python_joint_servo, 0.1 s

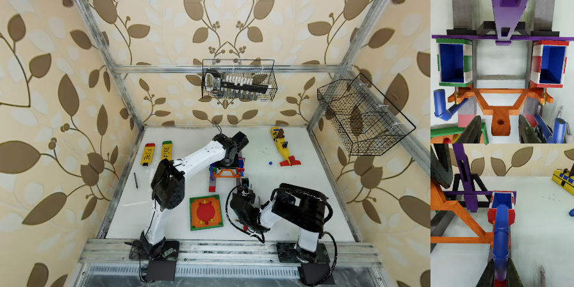R joints 63 108 26 54 61 26, 279 -74 71, 97 -1 -24, -1 -100 -1, 11. L joints -45 120 109 -67 -10 -46, 343 0 137, 28 -1 -96, 1 -100 2, 37. Camera -124 31 871, 64 3 -77, 2 -100 -2
right.servo_j([1.107, 1.893, 0.451, 0.934, 1.065, 0.446])
right.gripper.move(0.011)
left.servo_j([-0.792, 2.095, 1.900, -1.173, -0.182, -0.804])
left.gripper.move(0.037)

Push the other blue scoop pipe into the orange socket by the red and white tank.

right.servo_j([1.106, 1.901, 0.440, 0.954, 1.056, 0.442])
right.gripper.move(0.000)
left.servo_j([-0.792, 2.105, 1.885, -1.163, -0.174, -0.797])
left.gripper.move(0.036)
